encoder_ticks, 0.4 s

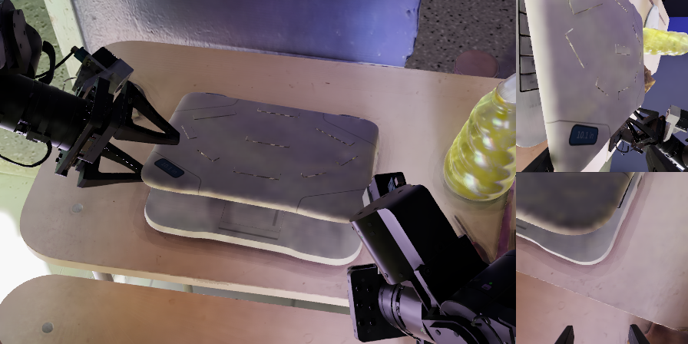R joints 48 72 42 -29 11 25, 227 -57 59, 48 25 -84, 35 -93 -7, 44. L joints 16 102 74 -71 57 10, 320 205 109, 14 -83 -54, 12 -53 84, 73. Camera -116 -1 706, 58 12 -80, 19 -98 -1
2595,2863,2520,1719,2175,2335,44,2229,3212,2886,1238,2692,2157,73

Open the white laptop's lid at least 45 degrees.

2629,2822,2502,1752,2237,2231,45,2206,3083,2882,1462,2737,1737,72
